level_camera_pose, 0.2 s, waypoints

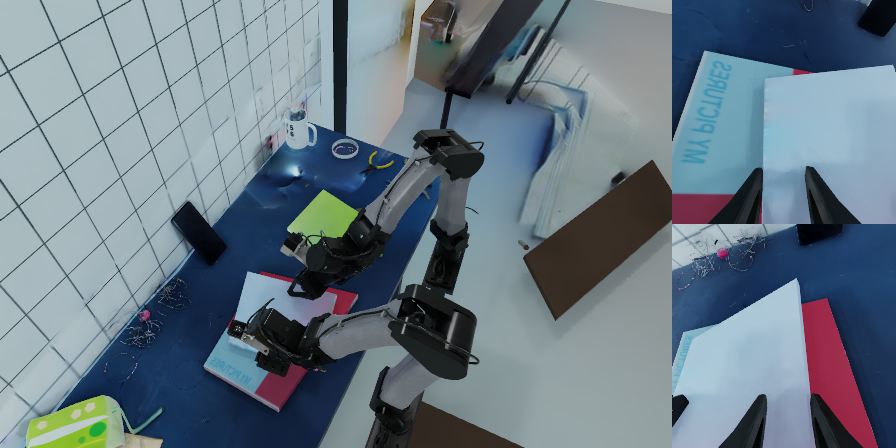R -97 972 674, -71 70 11, 42 30 86, 37. L -155 989 529, -46 76 46, 33 -33 88, 37. Camera 1050, 0 74 67, 100 0 0
R476743418429570511542530586037 L461747382454576546533467588037

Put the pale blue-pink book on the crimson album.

R471740408423564504540543581036 L466745388463571560548458578036
